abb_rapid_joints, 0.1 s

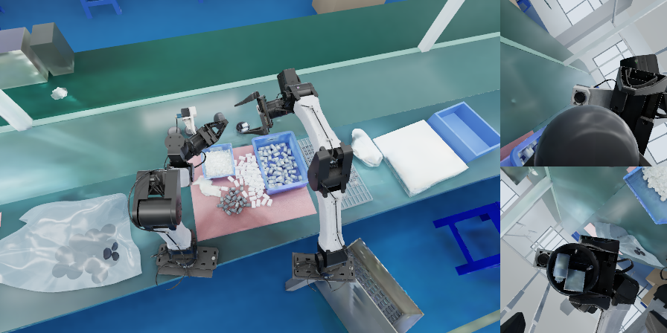R joints 19 130 129 -67 -69 66, 410 77 246, -17 93 -33, -63 -36 -69, 92. L joints 7 92 33 68 51 -65, 398 145 222, 71 -70 9, -43 -32 84, 60. Camera -151 32 940, 48 1 -88, 7 -100 2
T_ROB_R: MoveAbsJ [18.7,129.9,129.3,-67.1,-68.8,66.2], vmax, fine, tool0;
T_ROB_R: g_MoveTo 91.5;
T_ROB_L: MoveAbsJ [7.0,92.1,32.8,67.8,51.2,-65.1], vmax, fine, tool0;
T_ROB_L: g_MoveTo 59.8;

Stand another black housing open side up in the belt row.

T_ROB_R: MoveAbsJ [19.9,129.8,128.9,-64.0,-67.8,69.3], vmax, fine, tool0;
T_ROB_L: MoveAbsJ [7.0,92.1,32.8,67.8,51.2,-65.2], vmax, fine, tool0;
T_ROB_L: g_MoveTo 48.5;
